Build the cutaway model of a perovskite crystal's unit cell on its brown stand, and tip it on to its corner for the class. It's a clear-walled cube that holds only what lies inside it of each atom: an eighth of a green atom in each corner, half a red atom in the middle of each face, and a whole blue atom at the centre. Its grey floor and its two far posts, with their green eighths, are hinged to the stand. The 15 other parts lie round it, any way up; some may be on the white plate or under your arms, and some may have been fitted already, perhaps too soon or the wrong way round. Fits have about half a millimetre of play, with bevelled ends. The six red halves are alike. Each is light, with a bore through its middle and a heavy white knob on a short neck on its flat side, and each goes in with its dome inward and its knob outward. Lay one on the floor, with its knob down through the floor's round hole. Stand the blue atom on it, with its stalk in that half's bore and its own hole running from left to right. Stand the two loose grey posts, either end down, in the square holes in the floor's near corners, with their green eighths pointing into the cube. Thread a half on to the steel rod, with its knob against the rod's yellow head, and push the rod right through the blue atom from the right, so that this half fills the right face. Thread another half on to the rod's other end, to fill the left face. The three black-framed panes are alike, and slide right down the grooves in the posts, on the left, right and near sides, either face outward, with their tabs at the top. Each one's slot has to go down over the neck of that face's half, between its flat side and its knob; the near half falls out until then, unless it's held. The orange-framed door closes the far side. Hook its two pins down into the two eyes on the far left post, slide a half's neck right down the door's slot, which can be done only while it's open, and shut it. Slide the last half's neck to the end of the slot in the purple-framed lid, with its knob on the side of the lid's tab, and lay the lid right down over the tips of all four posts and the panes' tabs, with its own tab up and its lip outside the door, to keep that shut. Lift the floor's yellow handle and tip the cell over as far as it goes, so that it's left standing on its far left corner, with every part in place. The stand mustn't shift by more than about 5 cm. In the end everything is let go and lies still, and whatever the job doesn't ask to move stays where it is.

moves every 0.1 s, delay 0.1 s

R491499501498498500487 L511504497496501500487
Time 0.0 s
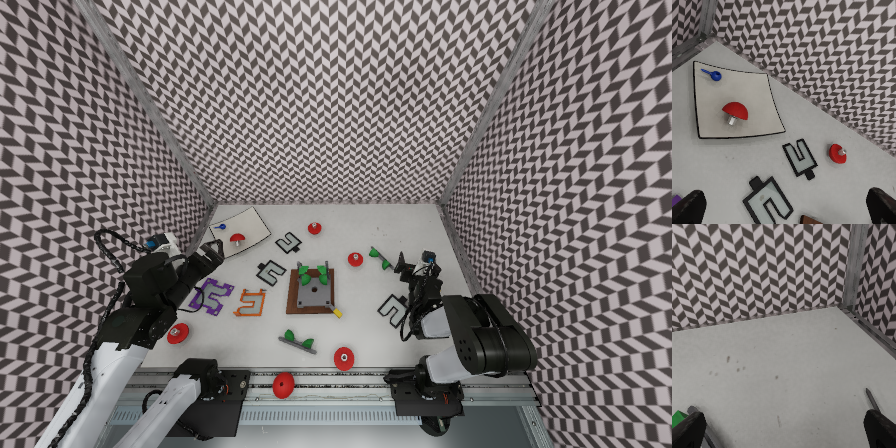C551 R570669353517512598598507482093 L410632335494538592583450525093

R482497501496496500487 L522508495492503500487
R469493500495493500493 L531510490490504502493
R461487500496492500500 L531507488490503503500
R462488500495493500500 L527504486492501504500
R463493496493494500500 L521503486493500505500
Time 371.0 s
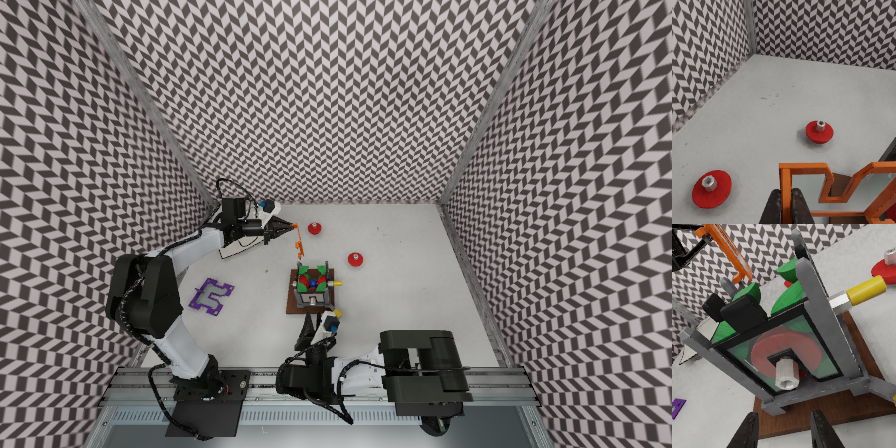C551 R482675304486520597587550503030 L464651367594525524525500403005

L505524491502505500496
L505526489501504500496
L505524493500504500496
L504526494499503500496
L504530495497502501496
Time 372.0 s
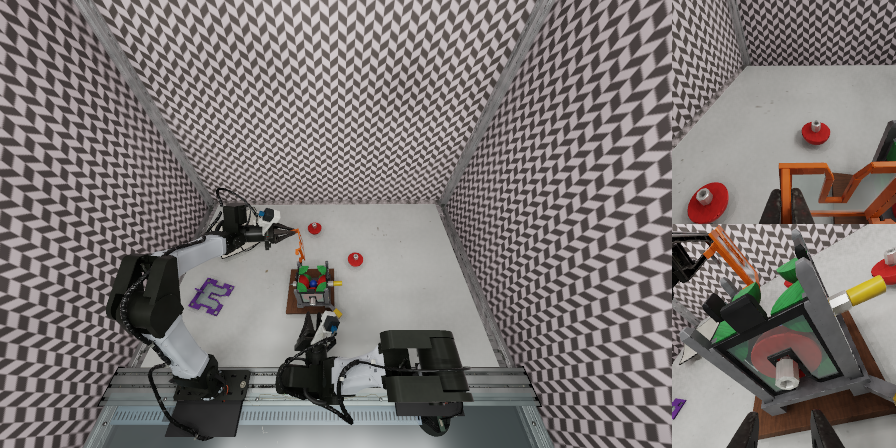C551 R482675304486520597587550503030 L465652365596520521520508402005

L502544498491499504496
L502544498491499505496
L502544498490499505496
L502544498490498505496
L502544498490498505496
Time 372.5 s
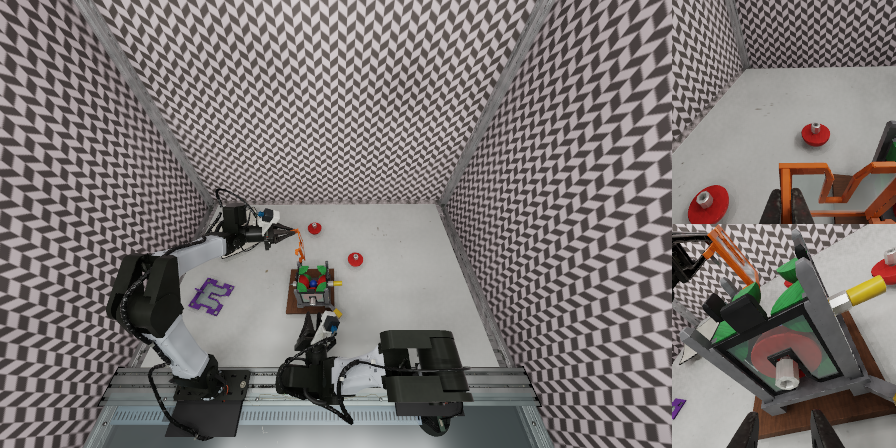C551 R482675304486520597587550503030 L465652365596518521519509402005

L502544498490498506496
L502544499490498506496
L502544498490498506496
L502543498490498506496
L502543498490498506496
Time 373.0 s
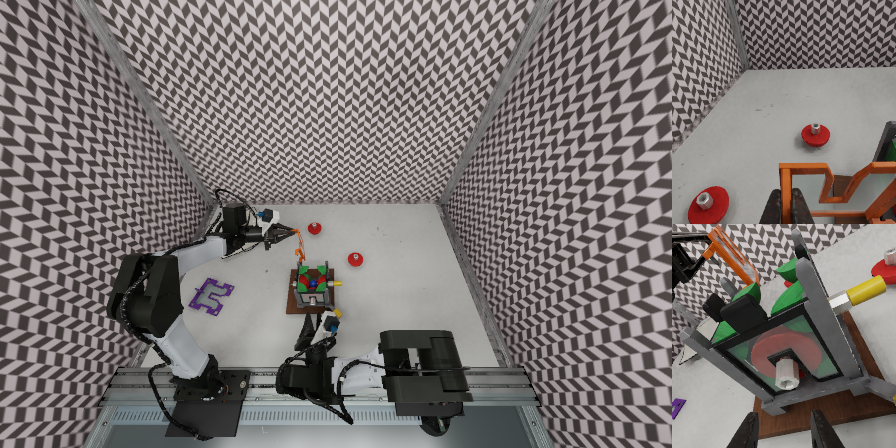C551 R482675304486520597587550503030 L465652365596518520519509402005

L502543498490498506496
L502543498490498506496
L502543498490498506496
L502543498490498506496
L500500500500500500496
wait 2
L500502500
L501501503
L501500506
L502500509
L502499512
L502502514497500502496
L501506513495499504496
L500509512492498505496
L500511510491498505496
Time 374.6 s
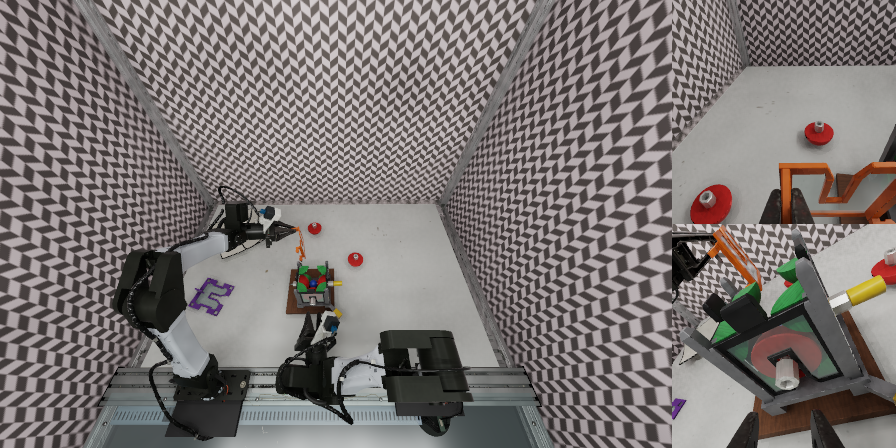C551 R482675304486520597587550503030 L465653368596521520519507402005

L500514507493499504496
L501516505495499503496
L501517503497500501496
L501516502
L501515499
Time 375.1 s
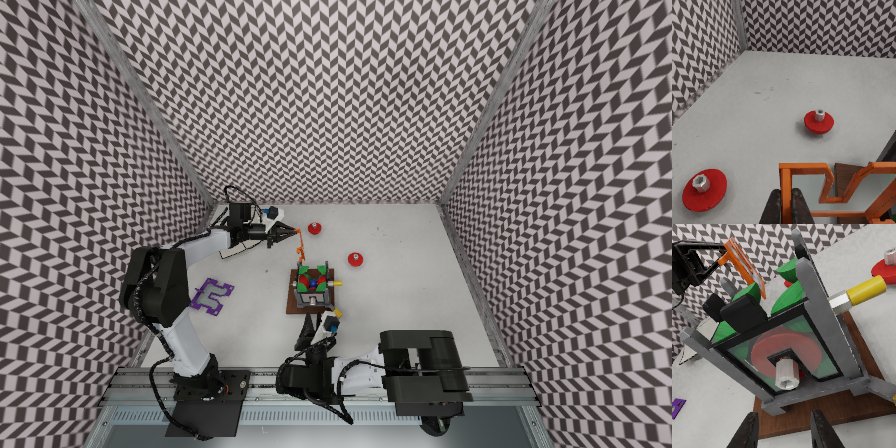C551 R482675304486520597587550503030 L465658369595525519520501402005

L501513496
L501508498
L502505499
L502503499
L502503498
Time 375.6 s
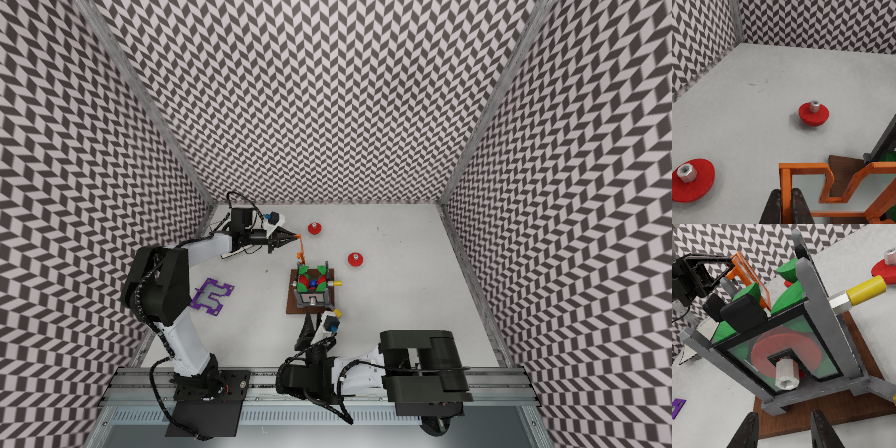C551 R482675304486520597587550503030 L465663366595526519520499402005

L501501498
L501498499
L501496499503499500496
L501495498503499500496
L501492499503500500496
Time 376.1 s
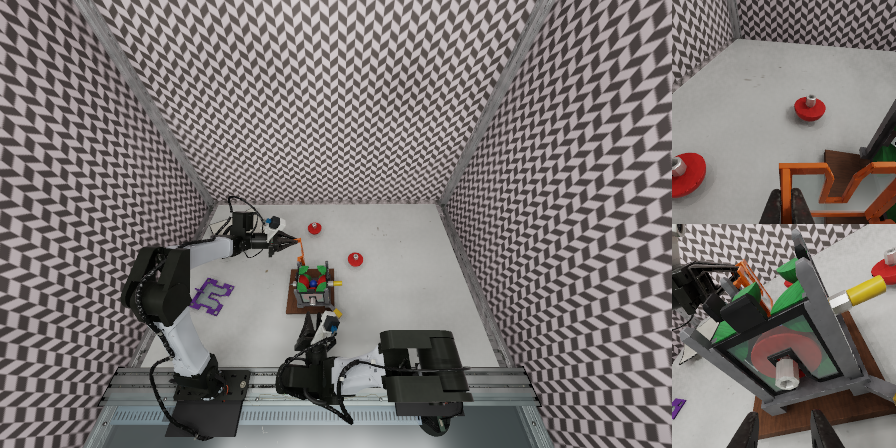C551 R482675304486520597587550503030 L465666364595526518520498402005

L501490500503500499496
L500490500
L500490500
L500490501
L500490500
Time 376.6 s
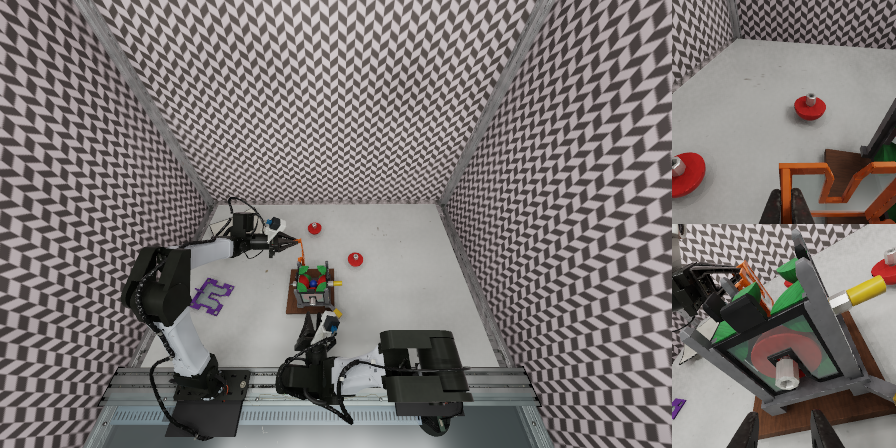C551 R482675304486520597587550503030 L465666364595526519519499402005

L500490500
L500491501
L501493501
L501497501
L500498501
hold
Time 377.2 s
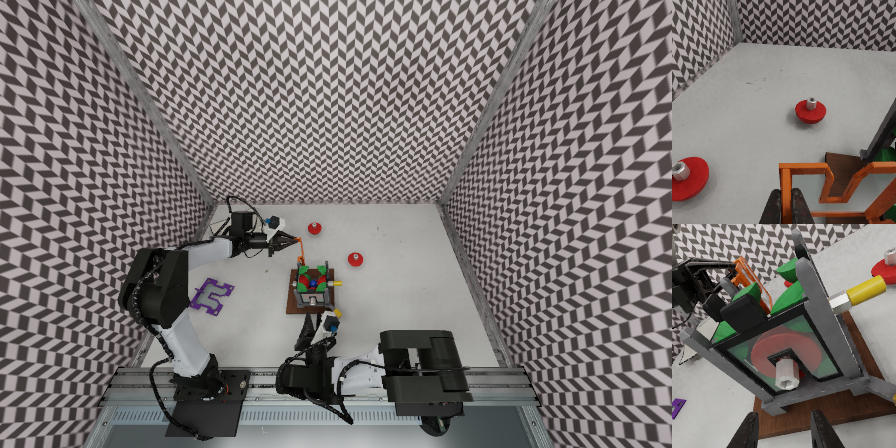C551 R482675304486520597587550503030 L465664364595525519520500402005

hold
hold
L500497501
L500497501
L500497501
L500497501
L500497501
L500497501
L500497501
L500498500
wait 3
L500501498
L500503497500500499496
L500503497
L500503497
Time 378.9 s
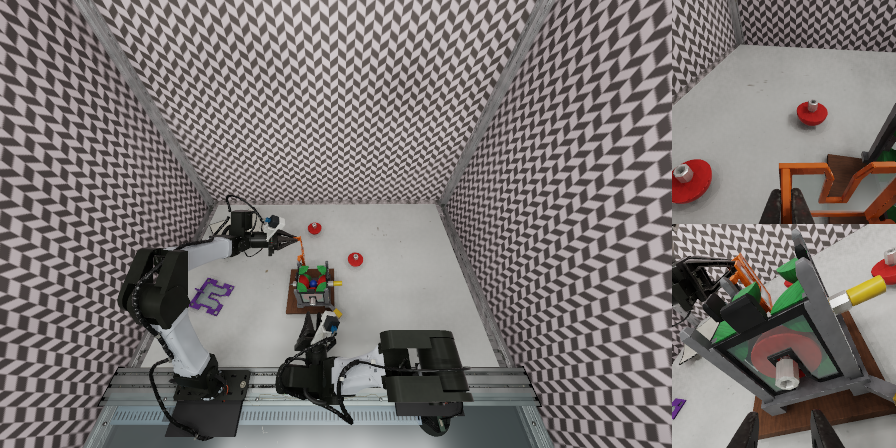C551 R482675304486520597587550503030 L465663365595525520520501402005

L500504497
L500504497
L500505497
L500505497
L500504497
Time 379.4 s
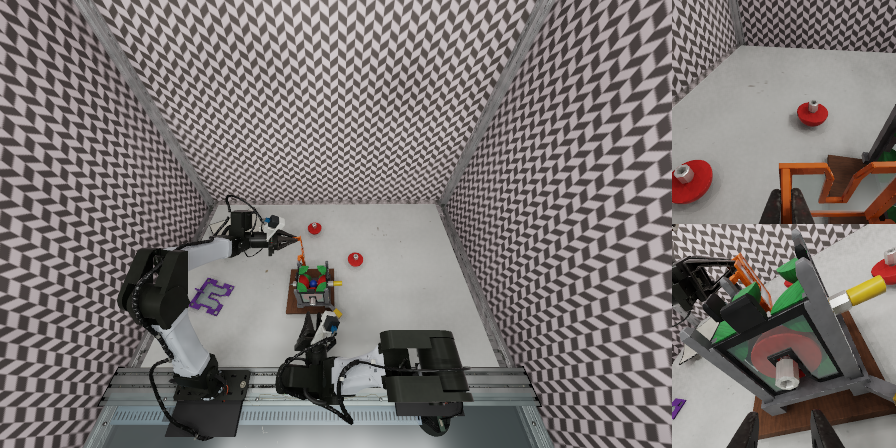C551 R482675304486520597587550503030 L465663364595525520520501402005

L500502499
hold
hold
hold
hold
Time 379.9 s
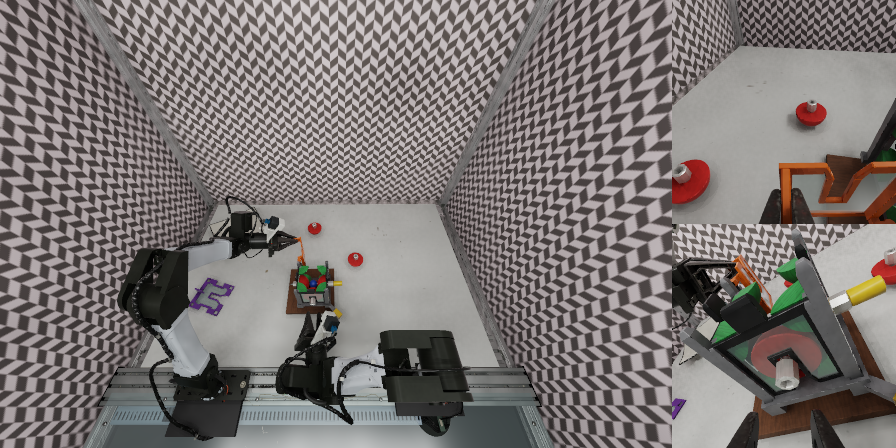C551 R482675304486520597587550503030 L465664364595524520520502402005

L500502500
L499504500
L499506500
L499508500
L499510500
L500512501
L500513501
L500514502
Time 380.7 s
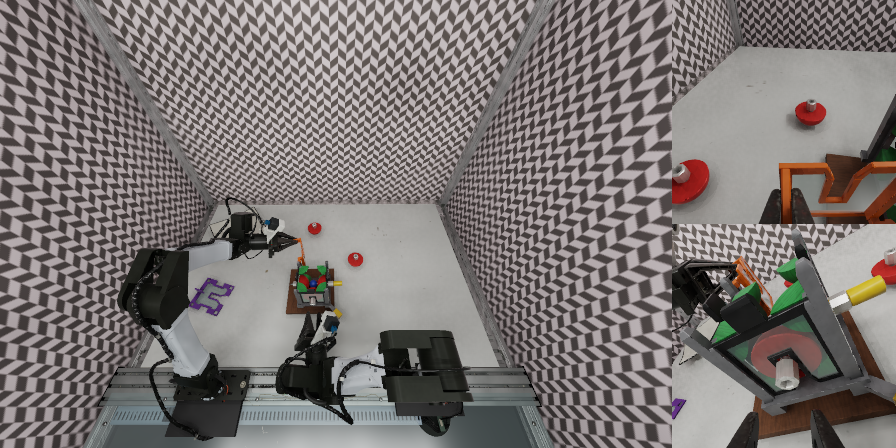C551 R482675304486520597587550503030 L465664364595524520520503402005

L499516502
L499517501
L499519501497500501496
L500520501497500501496
L500519502497500501496
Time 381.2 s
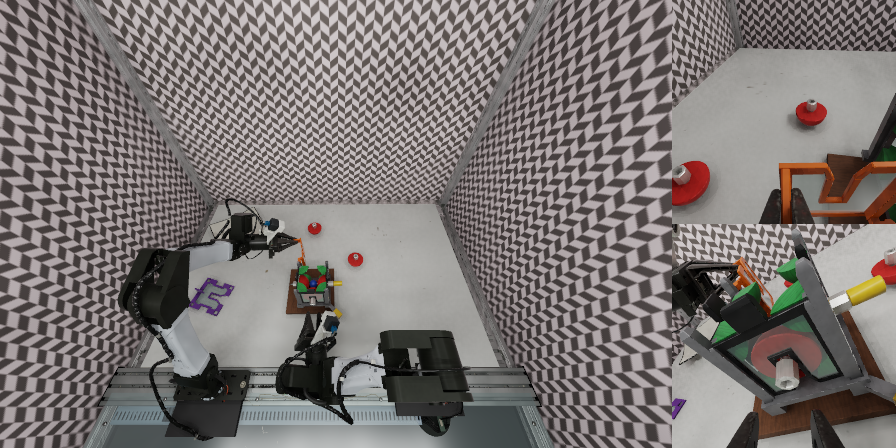C551 R482675304486520597587550503030 L465664364595523520519504402005

L499519502497499502496
L499519502497499502496
L499519502497499502496
L499519502497499502496
L499519502497499502496
L499519502497499502496
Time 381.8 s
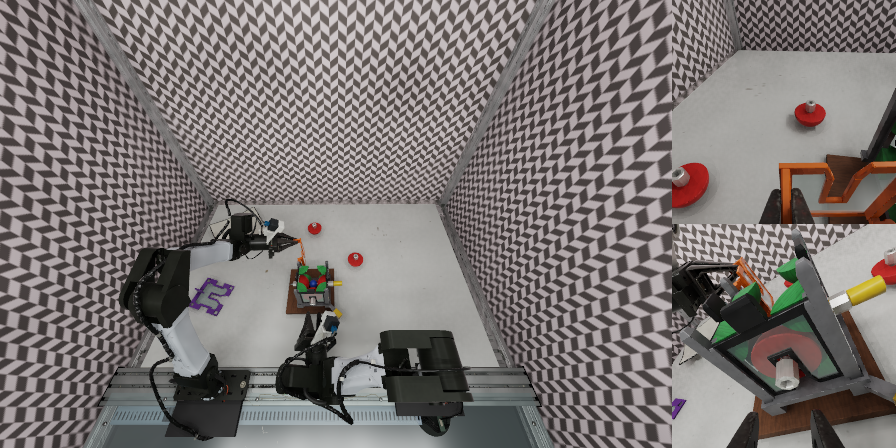C551 R482675304486520597587550503030 L465665364596522519518503402005

L500517502497498503496
L501511501498499503496
L501511501499499503496
L500510501499499503496
L500510501499499503496
L500510501499499503496
L500510501499499503496
L500510501499499503496
L500510501499499503496
L500510501499499503496
L500510501499499503496
L500510501499499503496
L500510501499499503496
L500507501499498503509
L499505501
L499503501499499502500
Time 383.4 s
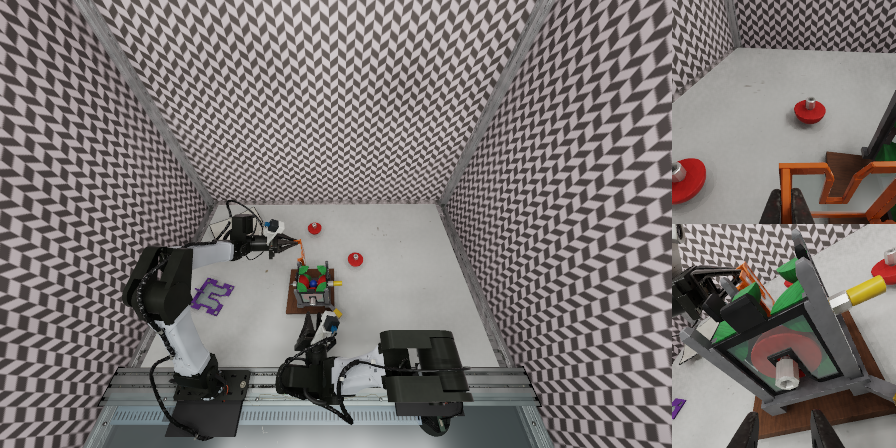C551 R482675304486520597587550503030 L465667364596522519519502402005

L498498500
L498490500
L498488500500500499500
L498486500
L498484500
L498482500500500498500
L498481500
L498481500
L498481500
L499479500500499499500
L501478499500499500500
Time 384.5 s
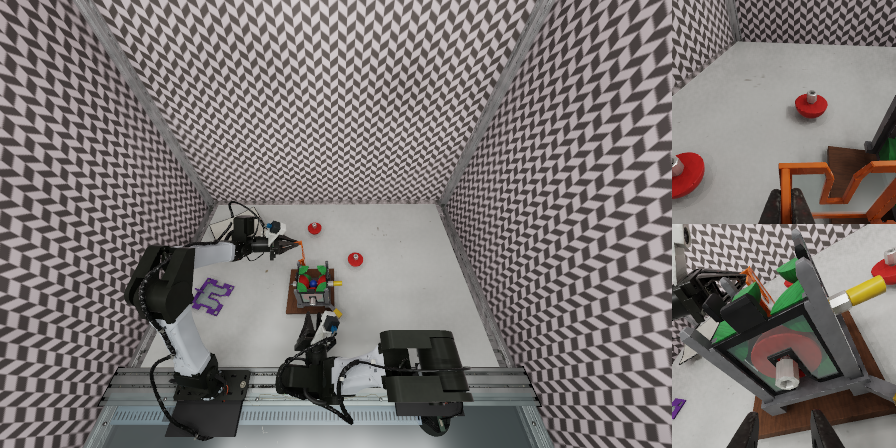C551 R482675304486520597587550503030 L465669364595524519519502402006

L501478499
L501478500
L501478500
L502478500
L502478500
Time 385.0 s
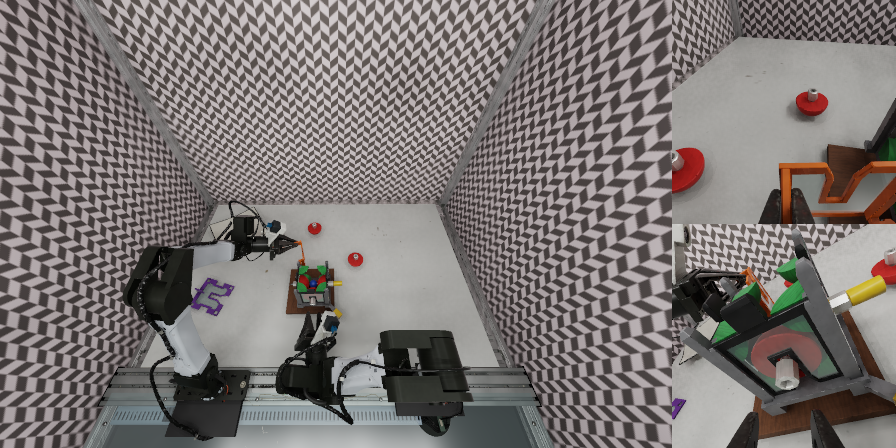C551 R482675304486520597587550503030 L465669364595526520520500402005

L502478499
L502479500502500498500
L502481500503501498500
L502487500
L501495500
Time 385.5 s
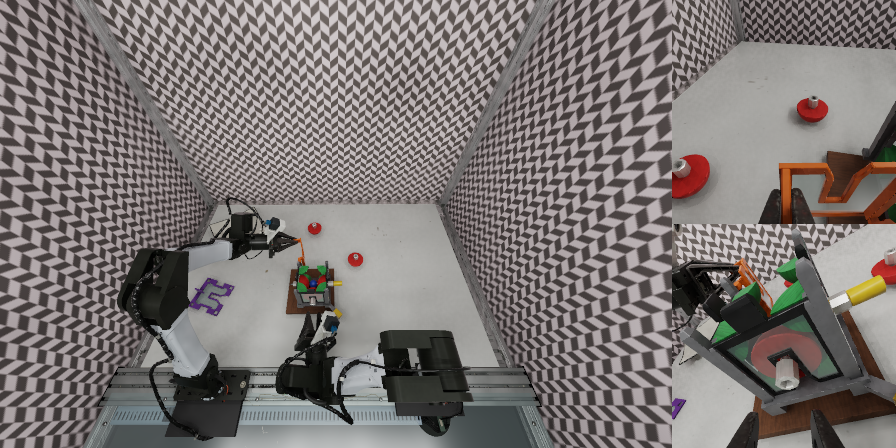C551 R482675304486520597587550503030 L465664364594525521521502402005

hold
hold
hold
hold
hold
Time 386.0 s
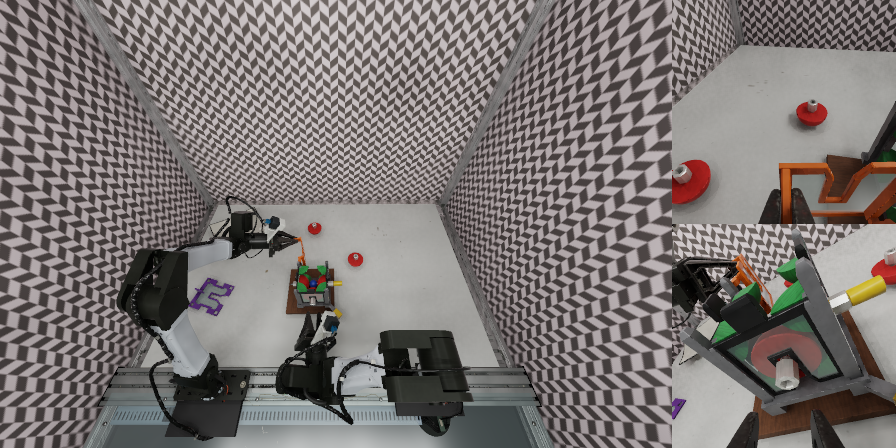C551 R482675304486520597587550503030 L465663364595525520520502402005

hold
L499502501
L499502501
L498503501499500500490
L496504502498499500495
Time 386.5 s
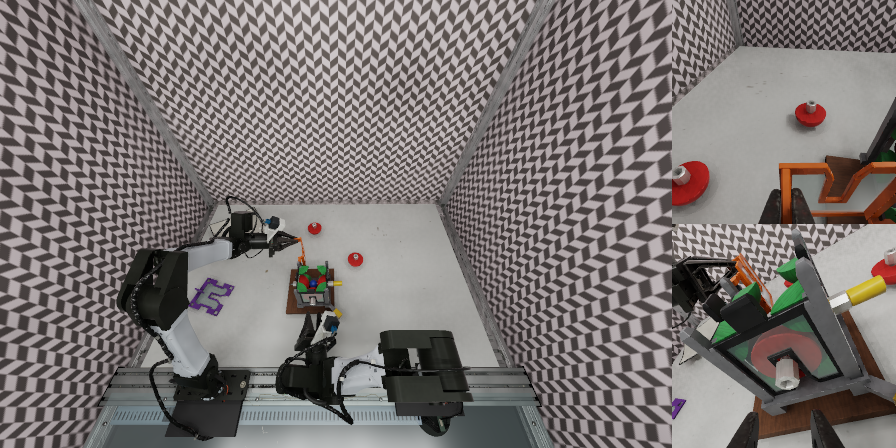C551 R482675304486520597587550503030 L465663364595524520520502402005

L497504502
L498504501
L498504501
L498504501
L498504501
L498504501
L498504501
L499504501
L500504500
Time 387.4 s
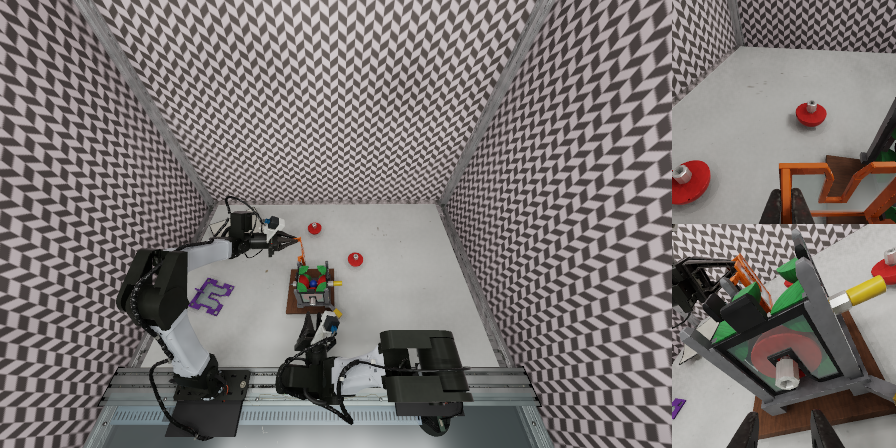C551 R482675304486520597587550503030 L465663364595524520520502402005

L500504500
L500504500
L500503500
hold
hold
hold
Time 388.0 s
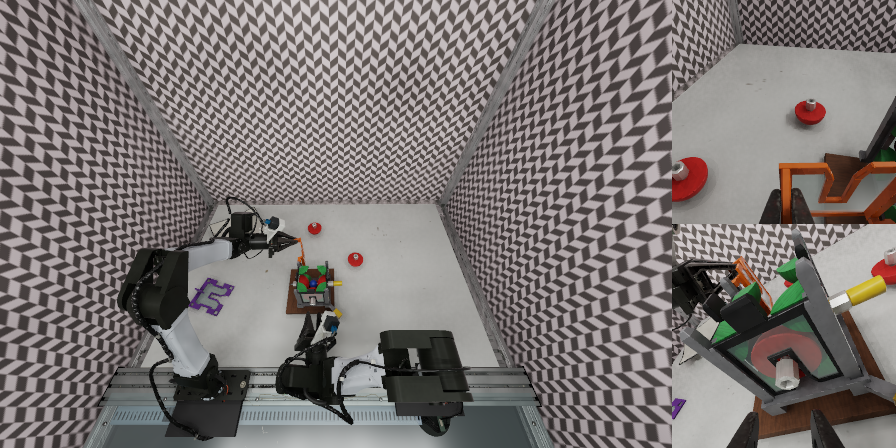C551 R482675304486520597587550503030 L465664364595525520520500402005

hold
L500500501501501500496
hold
L500502501
L500504500
L500505500
L500505500
L500503500
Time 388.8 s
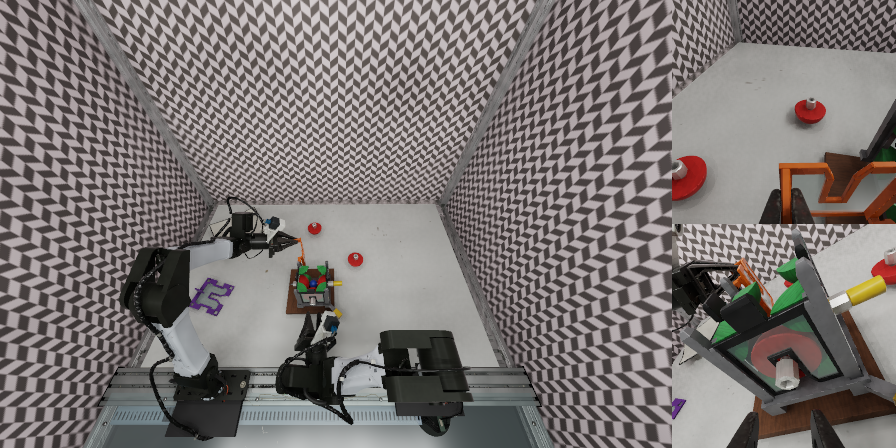C551 R482675304486520597587550503030 L465665364595525519520499402005

hold
hold
hold
hold
hold
L500504500501500500509
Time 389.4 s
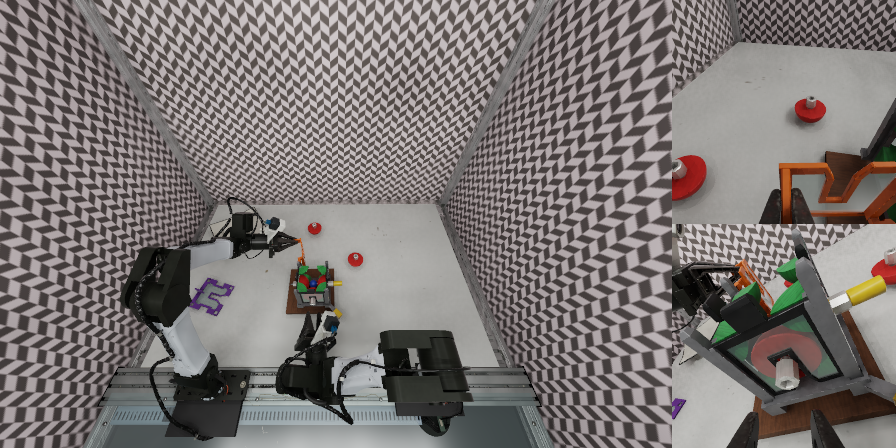C551 R482675304486520597587550503030 L465665364595525519519500402005

L500506499
L500509499
L500511500
L500512500
L500513500
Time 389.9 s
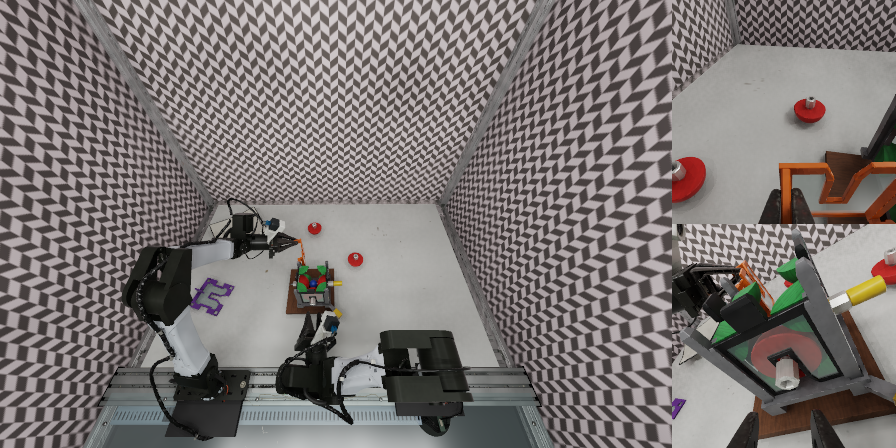C551 R482675304486520597587550503030 L465666364595524518519501402005

L500510500
L499508500
L499508500
L499508500
L499508500
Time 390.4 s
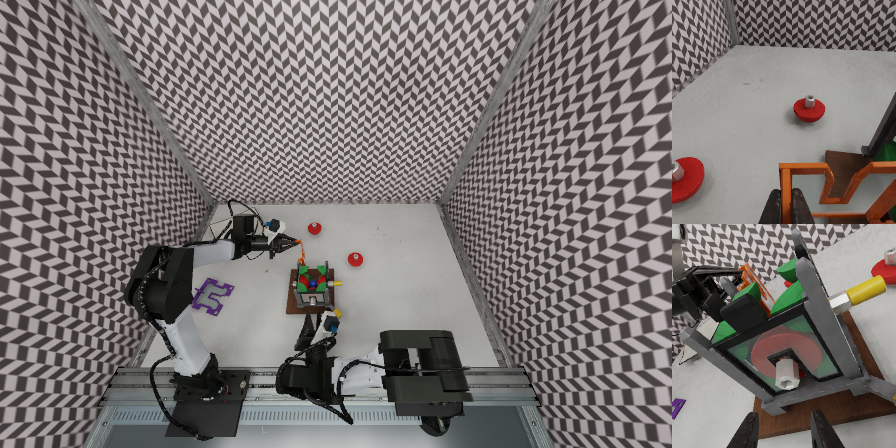C551 R482675304486520597587550503030 L465667364596523518518501402005

L499508500
L499508500
L499508500
L499507500
L500503501
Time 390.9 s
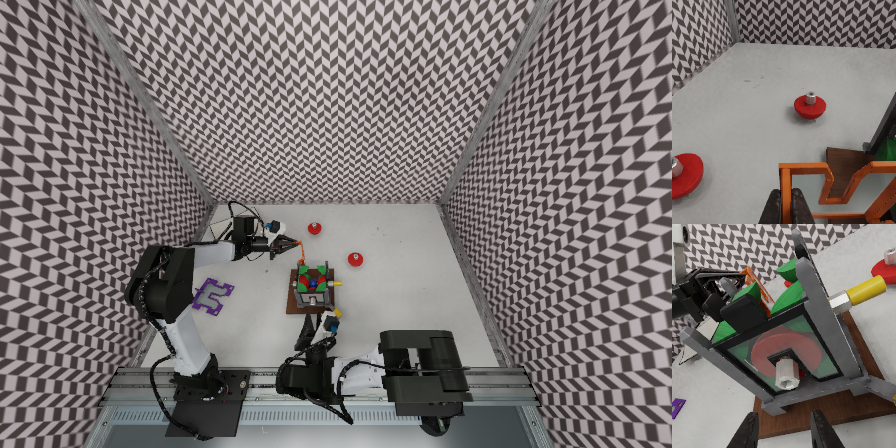C551 R482675304486520597587550503030 L465669364595524518519501402005

hold
hold
L500501501500499501514
L500501501500499501513
L500500500500500501507
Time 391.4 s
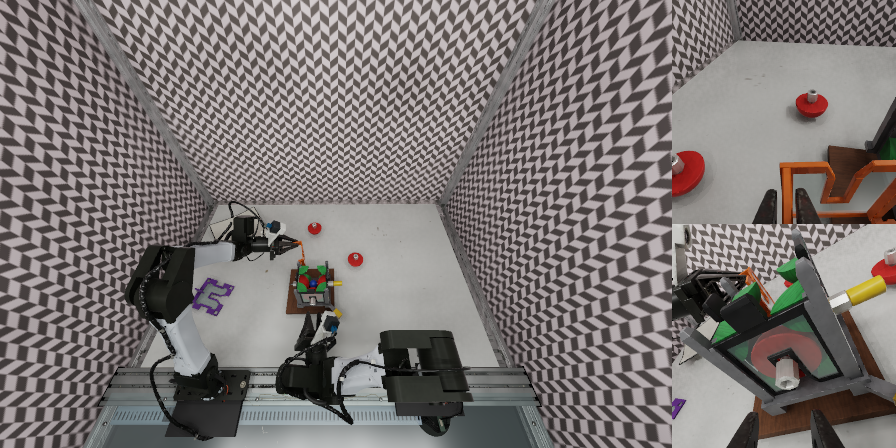C551 R482675304486520597587550503030 L465670364595525520520501402018

L501498499
L501498499
L501497499
L495495499
L489493498
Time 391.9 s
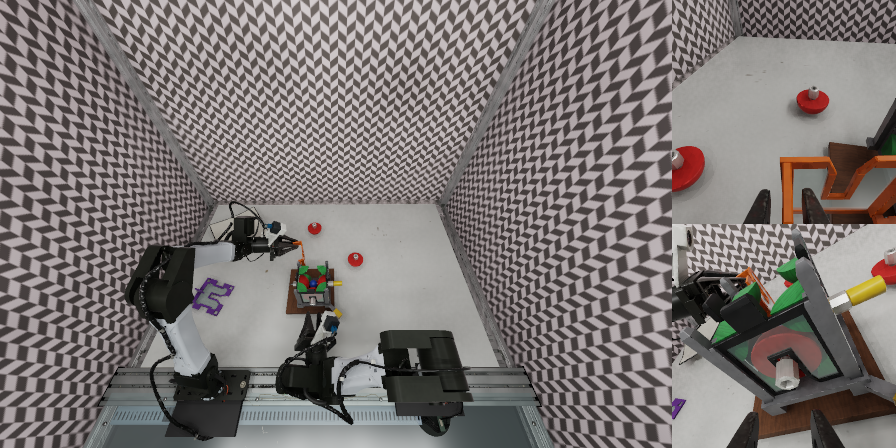C551 R482675304486520597587550503030 L464670364595526520520501402018

L484491497
L482488496
L485484495502502498500
L489480495503503497500
L492477495504504496500
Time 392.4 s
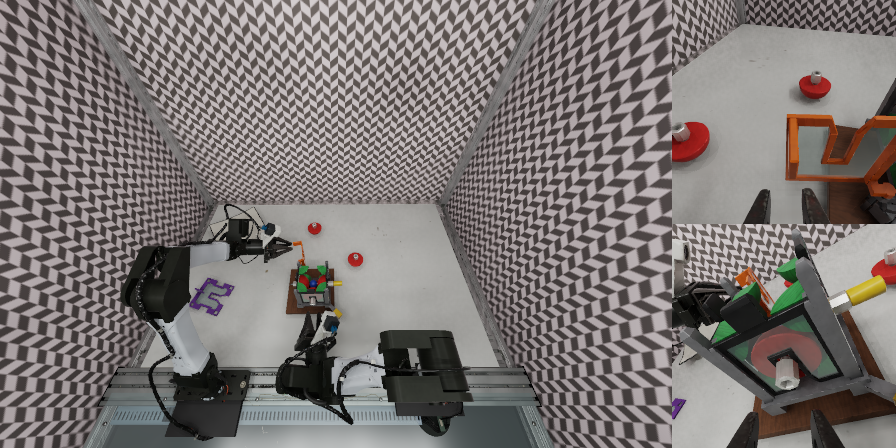C551 R482675304486520597587550503030 L458673363593529521523498403018

L493476495505504496500
L493475495505504496500
L493475495505503496500
L494474496505503496500
L497475496505503496500
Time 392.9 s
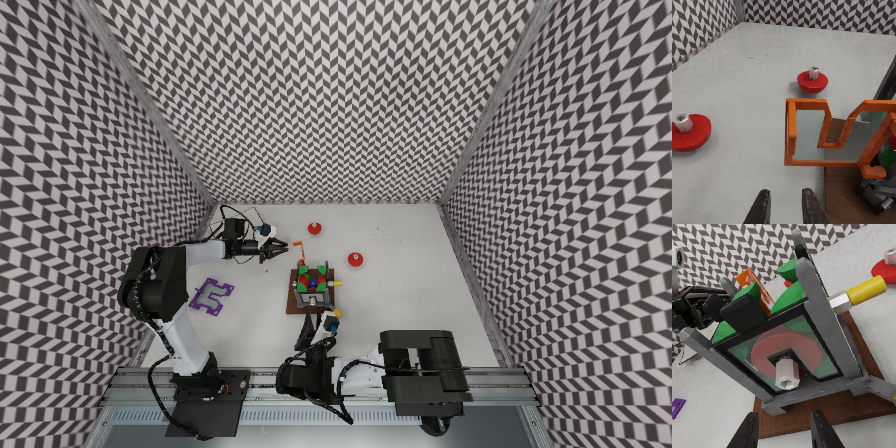C551 R482675304486520597587550503030 L455673363594529520522497402018

L500475497505503496500
L501476497505503496500
L502476498505503496500
L502475498505503496500
L501478499505502497500
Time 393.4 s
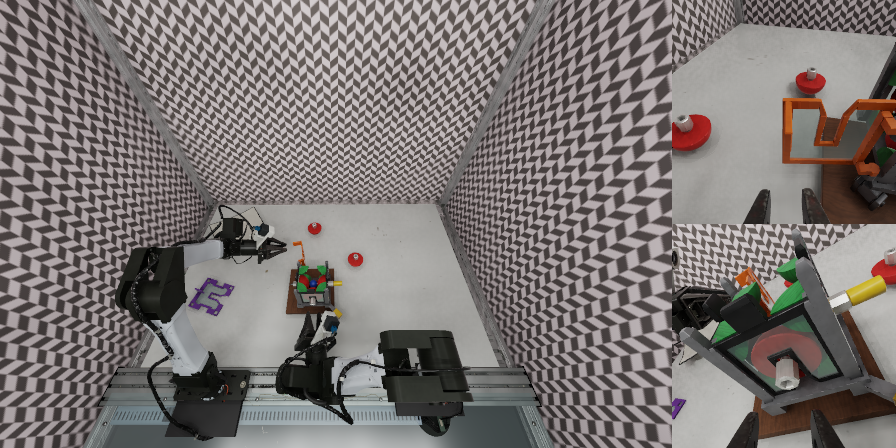C551 R482675304486520597587550503030 L454670362594527520521499402018

L501486499503502498500
L500496499
L500502500
L499504500
L499505501
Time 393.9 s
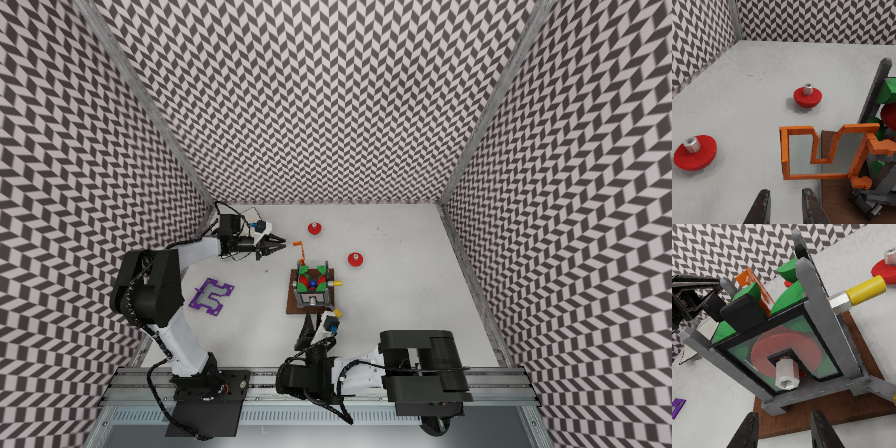C551 R482675304486520597587550503030 L454666362595525519519502402018

L500504501
L500504501
L500504501
L500504501
L500504501
L500504501
L497495502497497502522
L493486504494494504522
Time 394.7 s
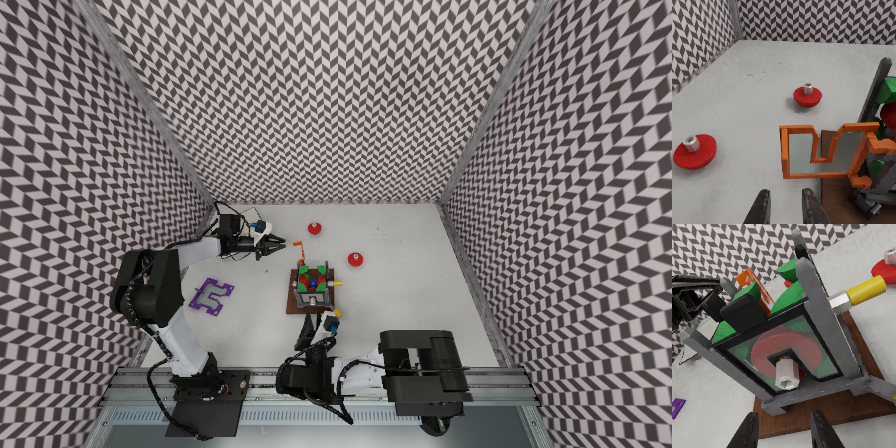C551 R482675304486520597587550503030 L454666362595525519519502402028

L497475516491490510512
L501465527490485516500
L509468535491483519500
L515480536491482520500
L514496530490484518500
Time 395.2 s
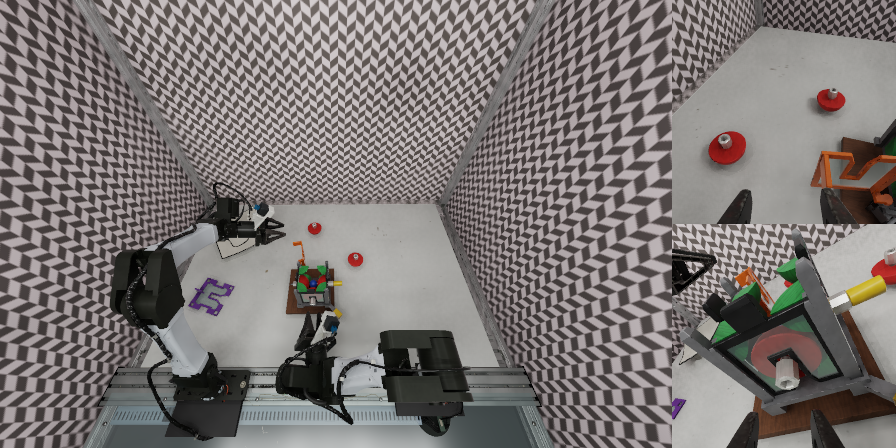C551 R482675304486520597587550503030 L456654373588538528531499405039

L513509532490483517500
L512520537490482516500
L513523537491483515500
L516523537495484514500
L516521538498484513500
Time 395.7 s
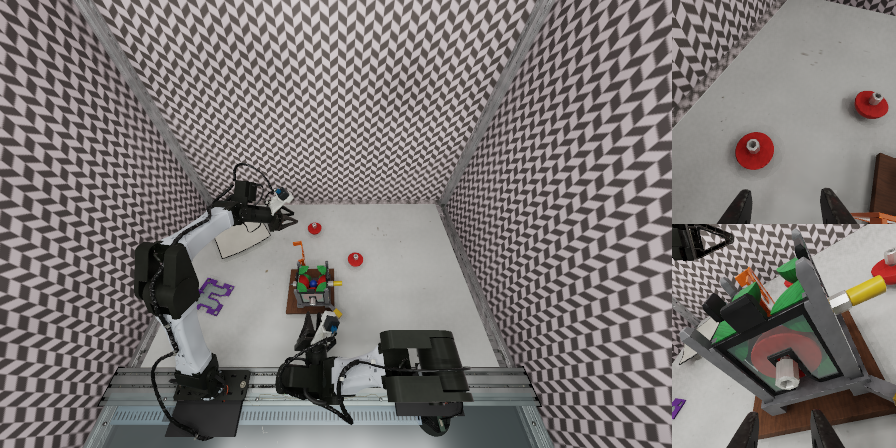C551 R482675304486520597587550503030 L464656386576554536544498410039

L513519534499485512500
L510526531500485512500
L507531528500485511500
L504532525500486510500
L502528520501489509500
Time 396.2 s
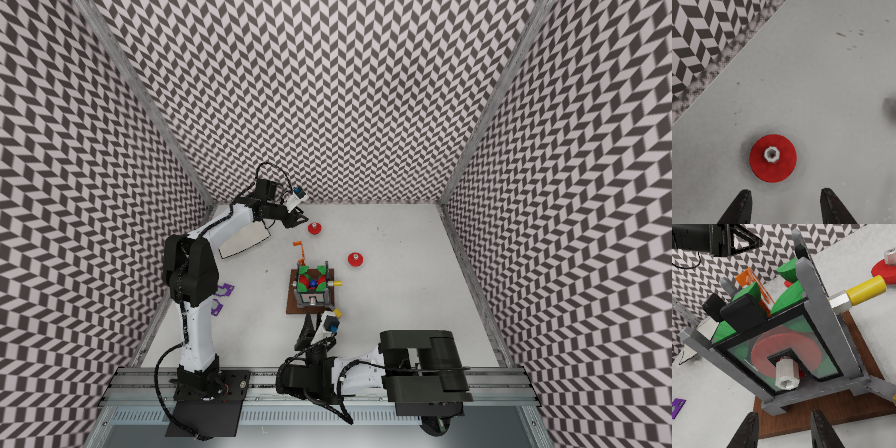C551 R482675304486520597587550503030 L470666394565564541553500415039

L499521515503491507500
L498513512504492505500
L498511511504493504500
L498514508503494504500
L499515506502495504500
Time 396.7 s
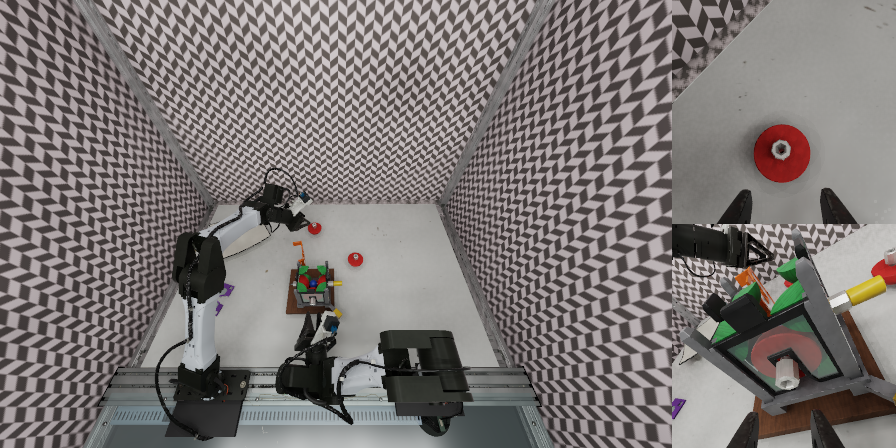C551 R482675304486520597587550503030 L470674396558569543558502419039

L500516504502496503500
L500516504502496503500
L500516504502496503500
L501514505502496503500
L501511505502496503500
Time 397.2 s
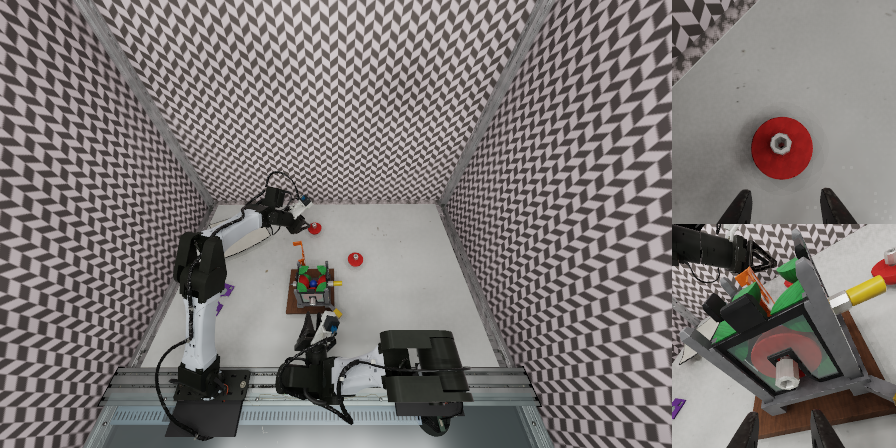C551 R482675304486520597587550503030 L469678396556570543559503419039

L501508505502496503500
L501506505502496502500
L500506505502496502500
L500506505502496502500
L500506505503497502500
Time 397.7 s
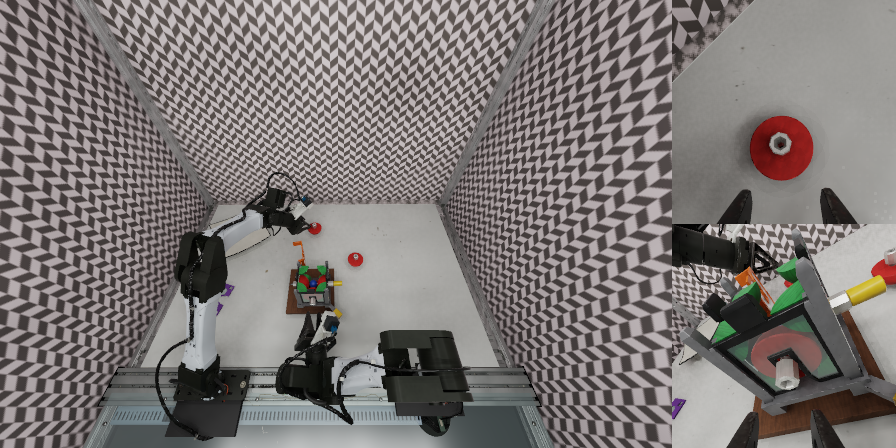C551 R482675304486520597587550503030 L470679396555571544560503420039

L500505504502497502500
L500504503
L500501503
hold
hold
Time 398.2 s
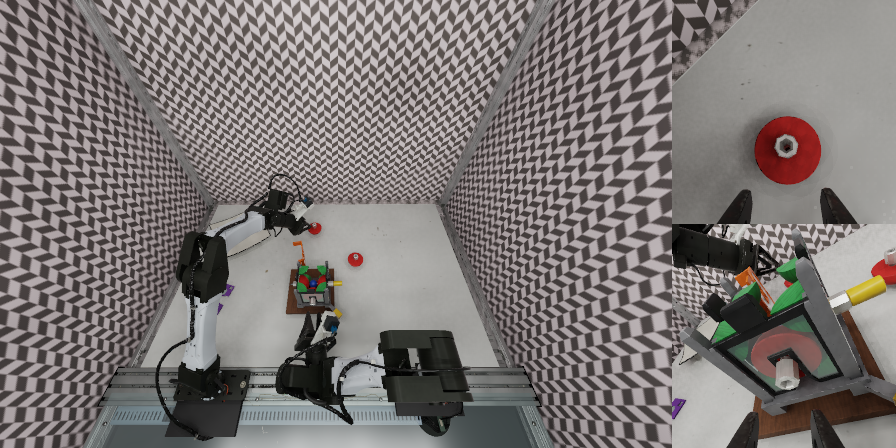C551 R482675304486520597587550503030 L470680397553571547562506421039

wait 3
L503503500499501499500
L505507502497501497500
L508509504497501497500
L510507506497501496500
L511500508498501495500
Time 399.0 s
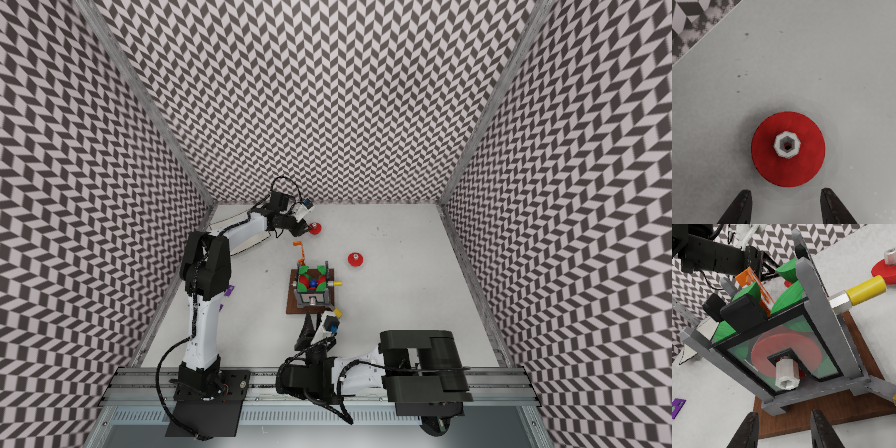C551 R482675304486520597587550503030 L470686398552573545563503422039

L512496509499502495500
L512495507500502496500
L512498504499502497500
L511500501499502497500
L511500502499502497500
